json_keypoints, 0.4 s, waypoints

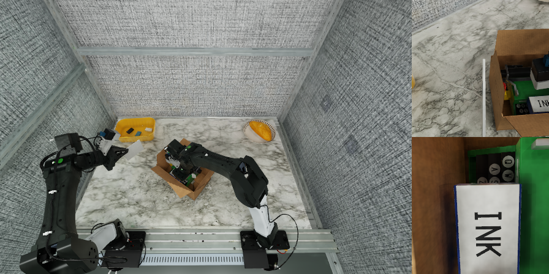R 260 61 96, 6 27 -96, 79 -60 -11, 23. L 278 274 288, 65 -57 -50, -66 -75 0, 2. Camera -125 -52 873, 63 -1 -78, 0 -100 0
{"right": {"points": [252.1, 28.6, 211.9, 242.7, 73.5, 98.9, 276.9, 47.5, 94.0]}, "left": {"points": [200.1, 342.5, 348.0, 270.8, 265.5, 288.2, 285.2, 281.6, 288.3]}}

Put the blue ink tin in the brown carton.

{"right": {"points": [254.8, 35.4, 198.5, 249.4, 76.5, 84.7, 274.6, 57.5, 81.1]}, "left": {"points": [199.8, 342.2, 347.9, 271.1, 265.8, 288.1, 284.4, 280.8, 288.1]}}
